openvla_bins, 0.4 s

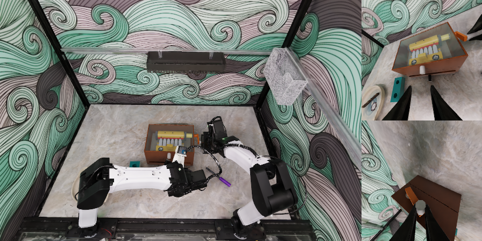R 108 110 942, -30 8 95, -2 100 -9, 15. L -42 183 821, -20 -29 94, 92 28 28, 38. Camera 900, 1 -66 -75

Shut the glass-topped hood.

128 99 139 129 127 127 0 128 128 128 128 128 128 102
